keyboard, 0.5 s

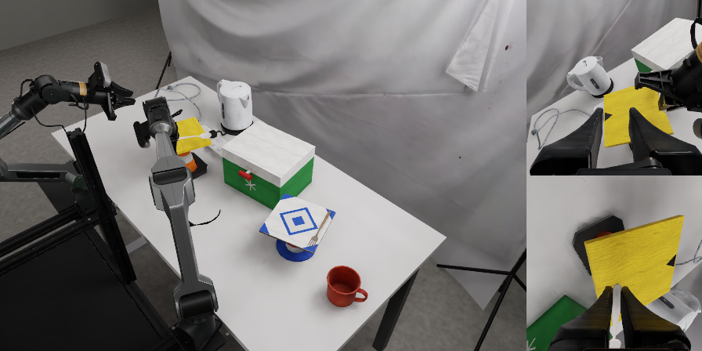R -293 818 1068, -3 85 52, -29 -51 81, 9. L -401 674 1082, 74 44 51, 36 38 -85, 26. Camera 1037, 0 68 74, 100 0 0

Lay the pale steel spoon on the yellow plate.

R> a10 f17 w6 i1 q2 l2 x9 L> x1
